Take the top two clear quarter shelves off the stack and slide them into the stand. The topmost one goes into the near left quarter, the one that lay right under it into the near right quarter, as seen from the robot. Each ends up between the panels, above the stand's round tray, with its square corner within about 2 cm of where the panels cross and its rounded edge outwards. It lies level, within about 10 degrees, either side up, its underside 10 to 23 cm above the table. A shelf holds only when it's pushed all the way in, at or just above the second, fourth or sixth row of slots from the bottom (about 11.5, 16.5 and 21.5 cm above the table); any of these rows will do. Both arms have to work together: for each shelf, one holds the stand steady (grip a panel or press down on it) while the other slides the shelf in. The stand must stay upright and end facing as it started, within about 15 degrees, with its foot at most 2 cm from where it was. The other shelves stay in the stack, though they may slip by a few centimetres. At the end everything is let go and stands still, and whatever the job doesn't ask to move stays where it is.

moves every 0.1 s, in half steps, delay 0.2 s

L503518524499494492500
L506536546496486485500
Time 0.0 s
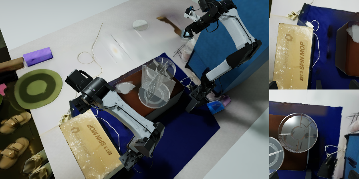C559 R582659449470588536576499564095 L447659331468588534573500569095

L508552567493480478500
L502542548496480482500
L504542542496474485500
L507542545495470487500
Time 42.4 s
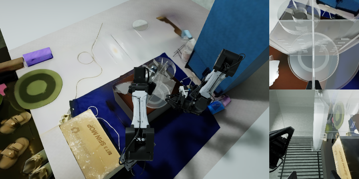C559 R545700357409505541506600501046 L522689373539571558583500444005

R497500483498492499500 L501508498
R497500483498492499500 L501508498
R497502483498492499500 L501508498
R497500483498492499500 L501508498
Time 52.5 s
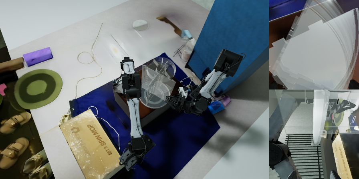C559 R544700355408506538506600500046 L483750406493600496463501593094

L500494497
L500494497
L500494497
L500494497
L501494498
L500494500
L500494503
L500496503
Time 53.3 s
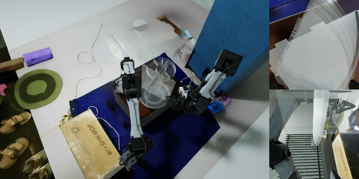C559 R544700355408506538506600500046 L483750406493600495463502593094

L500496503
hold
hold
L502500501
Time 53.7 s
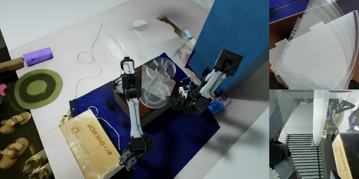C559 R544700355408506538506600500046 L483749406493600495463502593094

L502504501
L502506501
L502510501
L502512501
L502516501
L500514503
L500512503
L500510503
L501508506
L501508506
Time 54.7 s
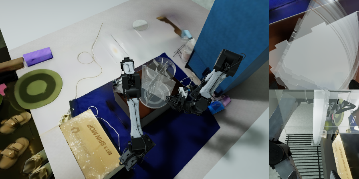C559 R544700355408506538506600500046 L483750406493600494463503593094

L502508504
L501508506
L501506506
L501506506
L501506506
L499506504
L501506506
L502506504
L501510506
L501512506
L502512504
L501510506
L500508503
L500508503
L500508503
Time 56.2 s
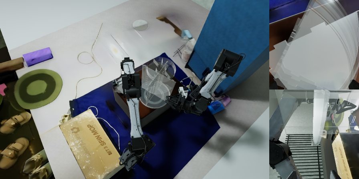C559 R544700355408506538506600500046 L483751406493600495463502593094

L500508503
L500508503
L500508503
L500508503
L500508503
L502508501
L501508498
L502508497
L502506497
L502506497
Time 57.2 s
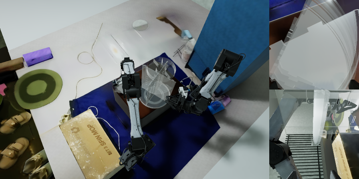C559 R544700355408506538506600500046 L483751407492600496463501593094

L502506497
L502504497
L502504497
L502504497
L502504497
L502504497
L502504497
L502504497
L502504497500500500495
L502502497500500500495
L502502497500500500492
L502502494497500500492
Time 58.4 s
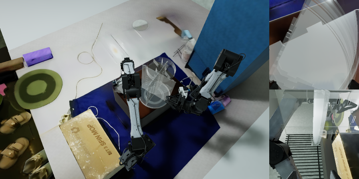C559 R544700355408506538506600500046 L483752407492600496463501593090

L503502492497500500492
L504502491496500499492
L504502491496500499495
L504502491496500499495
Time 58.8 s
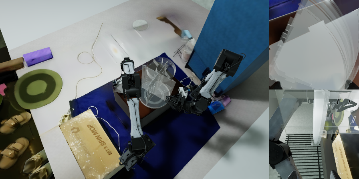C559 R544700355408506538506600500046 L483752407492600497463500593084

L504502491496500499506
L504502491
L504502491
L504502491
L501502491
L501502491
L501502491
L503502492
L503502492
L503502492
L500502493
L500502493
L500502493
L502502494
L502502494
L502502494
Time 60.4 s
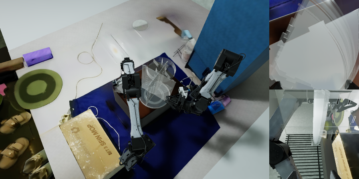C559 R544700355408506538506600500046 L483752407492600496463501593084

L502502494
L502502494
L502502494
L501502496
L501502496
L501502496
L501502496
L501502496
L501500496
L501502496
L501502496
L501502496
L497472498
R500502500 L493442500
R500502503 L489414502
L488418513504498501500
R497492490504498498500 L480410518512506504500
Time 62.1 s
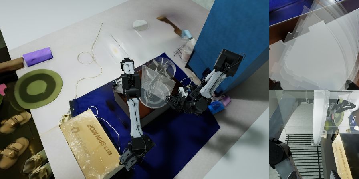C559 R544700355408506538506600500046 L483748405493599492463505593084

R494484481512494494500 L473400517516512509500
R492478477515494493500 L468392521520516510500
R487466466523490489500 L465364529532524518500
R484462457532488483500 L465350532538532522500
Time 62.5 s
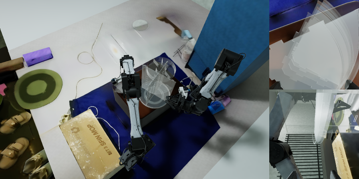C559 R544698354407505537507600502046 L482742404491599490467506594084

R480454452537484480500 L467344533543538529500
R479452453539482476500 L466342544548540532500
R481458462543482474500 L469346544550542533500
R481460464546480474500 L472348546549542535500
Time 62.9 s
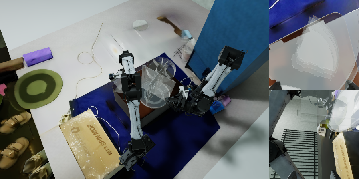C559 R541689347406506534511599513046 L478726403482598501482495598084

R481462472547480472500 L475348541550542536500
R479460475547480472500 L481344540552542537500
R480456480546480474496 L487342535551542539500
R478454487546480474500 L493338537553540540500
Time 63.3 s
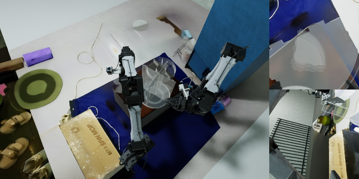C559 R538680342404510527519593531046 L475712402472594518503482598084

R479454495544480473500 L498338533554540541500
R478452497544480473500 L502340528554540541500
R480454503543480471500 L505338523554538541500
R483456507543480471500 L509336521556538542500
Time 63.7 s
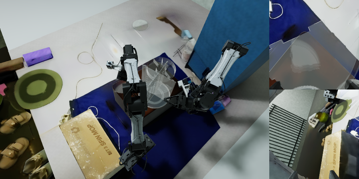C559 R535670340404515522524584549043 L476698400464586536526472592084

R483458513544478470500 L514336518557538543500
R487458515543478471500 L521338512559538542500
R490458520543478471500 L527340510559536542500
R493458524541478470500 L531340508559536542500
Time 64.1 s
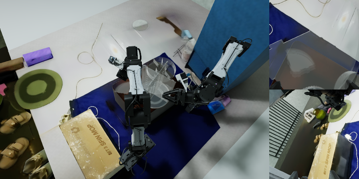C559 R532660341404522517528570565043 L479685398461574554548467581084

R495460528540476472500 L538342502559536542500
R497460532538476471500 L541344497560536540500
R502464536538476471500 L547348492561536539500
R503464537537476472500 L551350490561538539500
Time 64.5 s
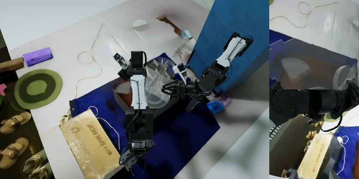C559 R531652346406530514529554579043 L485675394462560570568467565084

R508466540535476471500 L558354487562538537500
R511470543535476471500 L563356484562538537500
R515470545534476473500 L570360478562540534500
R517474544533476472500 L574362472563540533500
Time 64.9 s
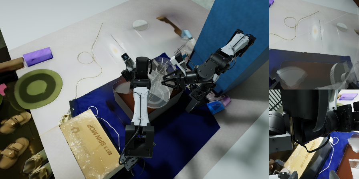C559 R530644352409539511527537589043 L493668390468544584584473546084

R521478547533476472500 L578366467564540531500
R522478548531474470500 L583372463565542529500
R523488543530476472500 L581378462563540528500
R520496537526478474500 L571380462561536521500
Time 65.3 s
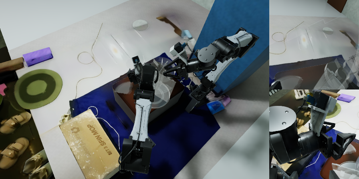C559 R533637361412547510521520596043 L505663384481529594595482525084

R517506524522480476500 L562382465559530517500
R510512514516484482500 L540386475553522508500
R506510509512488484500 L533394474548518505500
R504508508508490486500 L530398475545516503500
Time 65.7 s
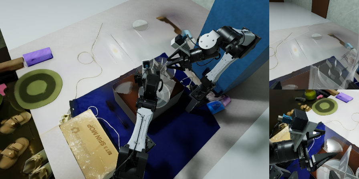C559 R536634367416554509515507599043 L514660380493517598599492508084

R503500510505492489500 L533402472545518503500
R503500510504492491500 L530404472544516500500
R501500508503494492500 L524406473543516499500
R500502507503494492500 L524404473541514497500
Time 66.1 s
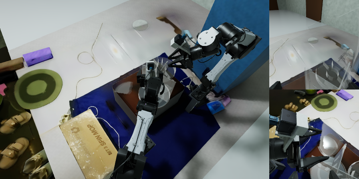C559 R538634369419558508511501599043 L517659378498512599600497503084

R498500506502496494500 L523404472541514497500
R497500505502496494500 L524404473542514496500
R496500502 L519408474541512495500
R494502501 L513410478537510492500
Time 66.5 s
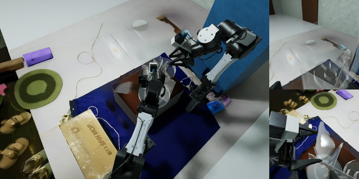C559 R539634371420560509509498600043 L520658377502509600600500498084

R493502500 L510408480536508491500
R491502499 L507408480536508491500
R492500497 L507410480536508491500
R492500497 L507410480536508491500
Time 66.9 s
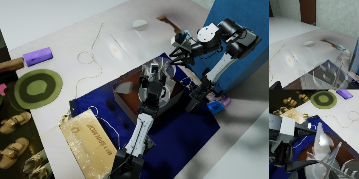C559 R539634371421560509508497600043 L521658376503508600600501497084

R492500497 L506410482534508490500
R492500497 L506412482534506490500
R492500497 L506412482534506490500
R492500497 L506412482534506490500
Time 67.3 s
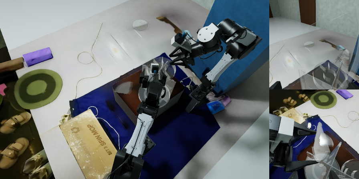C559 R539634371421561509508497600043 L521658376504508600600501496084

R491500496 L504412481534506490500
R491500496 L503412482534506490500
R492500497 L503412482534506490500
R492498497 L503412482534506490500
R494498498 L506412482534506490500
R493498500 L506412482534506490500
R493498500 L504418483533506489500
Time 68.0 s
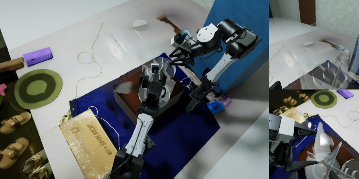C559 R539634371421561508508497600043 L522657376504507600600501496084

R493498500 L505428486529506491500
R492498497 L504432488526506491500
R492498497 L504434488526504491500
R492496497 L504434488526504491500
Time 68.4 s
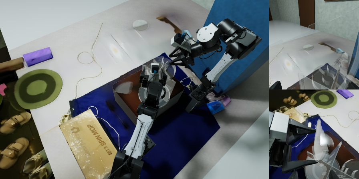C559 R539634371421561508508497600043 L522655376505504600600501495084

R494496498 L504434488526504491500
R494496498 L501434488526504491500
R494498498 L501434488526504491500
R495498497 L501434488526504491500
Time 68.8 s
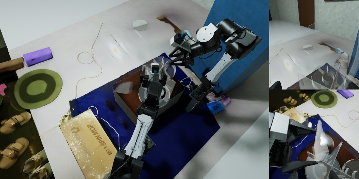C559 R539634371421561508508497600043 L522655376505504600600501495084

R494498498 L504434488526504491500
R496498499 L504434488526504491500
R496496499 L503438490525502493500
R497496498 L501444491522502493500
R497496498 L501448491522502493500
R497498498 L501448491520502492500
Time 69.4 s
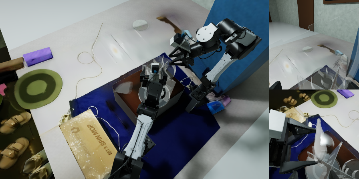C559 R538634371421561508508497600043 L522653375506501600600500494084

R497498498 L501450491519502494500
R497498498 L501450491519502494500
R497498498 L501450491519502494500
R497498498 L501452491519502494500
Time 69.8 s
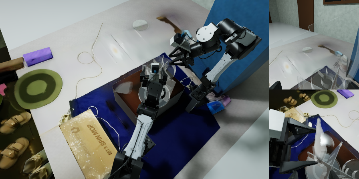C559 R538634371421561508508497600043 L522653375506501600600500494084

R497498498 L501452491519502494500
R497498498 L501452491519502494500
R497498498 L501450491519502494500
R497498498 L501450491519502494500
R497498498 L501454491518502496500
R497498498 L502460494516502494500
R498496499 L502462494515502496500
L502462494515502496500
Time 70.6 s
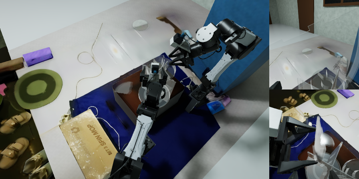C559 R538634371421561508508498600043 L522651375506499600600499494084

L502464494513502495500
L502464494513502495500
L502464494513502495500
L502464494513502495500
R486512502 L502464494513502495500
R475524504499498502500 L502468494512502497500
R468534507 L502474497510502497500
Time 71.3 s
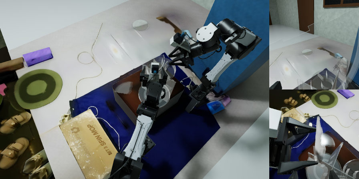C559 R538634371421561507508499600043 L522650375506497600600499494084

R479530502 L501484498507502497500
R484514498 L503490500
R484508498 L502492501
R484514501 L500496500
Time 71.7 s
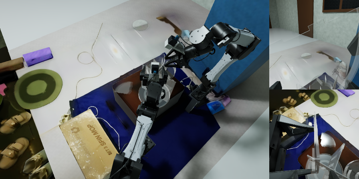C559 R533638372421561507509500600043 L522647374507493600600498493084

R490514500
R490514500
R489516502
R486522502
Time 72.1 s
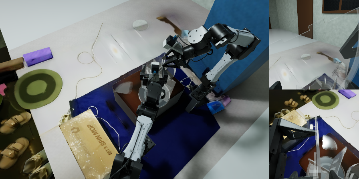C559 R531638372420560506508501600043 L522647374507492599600498493084

R484526501
R487524501
R493520500
R496518499
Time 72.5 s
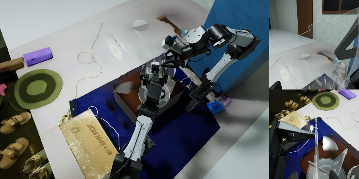C559 R529640372420559506509501600043 L522647374507492599600497493084

R497516500
R499516502
R500518500503498495500
R500518500503498495500
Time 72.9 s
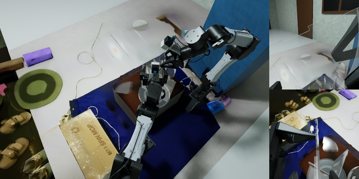C559 R529640372419559506508502600043 L522647374507492599600497493084

R499518502503498495500
R499518502503498495500
R499518502503500495500
R500518500503500495500
R500518500503498495500
R500516500503498495500
R500516500503498495500
R500516500503500495492
R500516503503500495492
R500516503503500495484
R502516501505500496484
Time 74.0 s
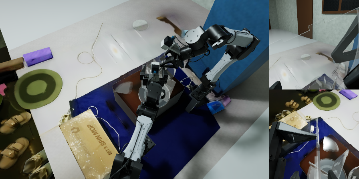C559 R529640372420559505508502600036 L522647374507492599600497493084

R500516503505500496484
R500516503503500495486
R500516503503500495488
R500516500503498495491
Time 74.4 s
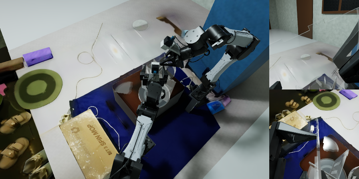C559 R529640372420559506508501600012 L522647374507492599600497493084

R501516496503496495494
R502514494
R502514494
R502514494
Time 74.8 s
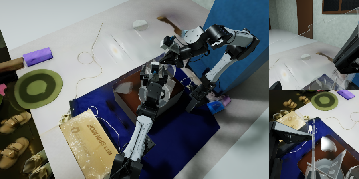C559 R529640373420559507509500600004 L522647374507492599600497493084

R502514494
R502516494
R501514496
R501514496
R501514496
R502514494
R501514496
R501514496
R501514496
R501514496
R501514496
R501514496
R501514496
R500512497
R500510497
R501510496 L500496500
